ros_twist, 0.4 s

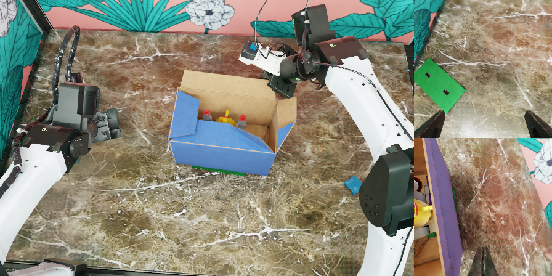R 476 -84 174, 31 50 -81, 94 -31 17, 0. L 352 314 147, 56 23 -79, 28 -96 -9, 96. Camera -3 3 873, 41 5 -91, 6 -100 -2

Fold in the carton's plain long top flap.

right_twist: {linear: {x: -0.131, y: -0.001, z: -0.014}, angular: {x: -0.20, y: 0.47, z: -0.43}}
right_gripper: {position: 0.000}
left_twist: {linear: {x: -0.012, y: 0.179, z: -0.066}, angular: {x: 0.04, y: -0.16, z: 1.12}}
left_gripper: {position: 0.097}
